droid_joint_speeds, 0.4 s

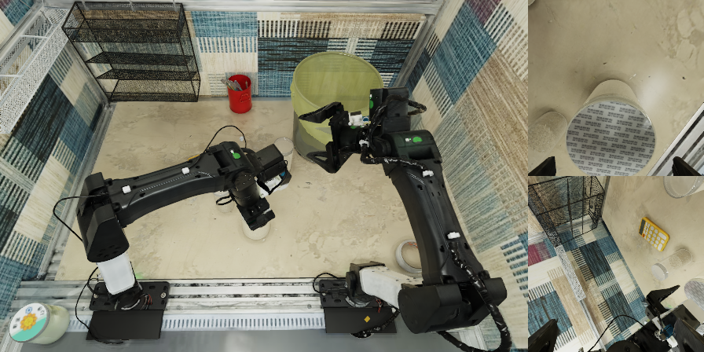R joints 7 68 76 -49 -44 73, 288 -156 328, 46 75 -48, -47 -26 -84, 94. L joints -61 106 95 -71 0 0, 190 -26 150, 7 -13 -99, -87 -49 0, 94. Camera -129 -45 842, 52 -1 -85, -1 -100 1

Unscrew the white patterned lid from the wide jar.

[0.00, 0.00, 0.00, 0.00, 0.00, 0.00, 0.00, 0.00, 0.02, -0.09, 0.11, 0.00, 0.00, 0.00]
